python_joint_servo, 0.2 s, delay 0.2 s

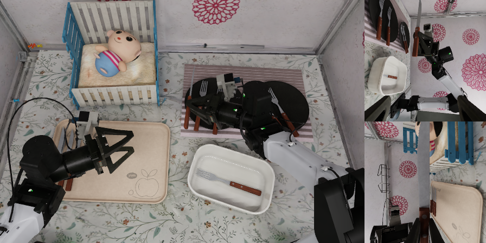R joints 18 98 57 18 -45 67, 395 -47 194, 40 88 -27, 1 -29 -96, 13. L joints -11 60 27 22 53 -80, 262 111 237, 41 -90 -11, 1 -12 99, 89. Camera 5 0 858, 45 -3 -89, -1 -100 3
right.servo_j([0.319, 1.712, 0.993, 0.320, -0.778, 1.167])
right.gripper.move(0.013)
left.servo_j([-0.194, 1.044, 0.467, 0.392, 0.929, -1.404])
left.gripper.move(0.089)

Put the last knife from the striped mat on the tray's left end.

right.servo_j([0.410, 1.623, 0.865, 0.643, -0.884, 1.461])
right.gripper.move(0.000)
left.servo_j([-0.340, 1.118, 0.439, 0.677, 0.894, -1.601])
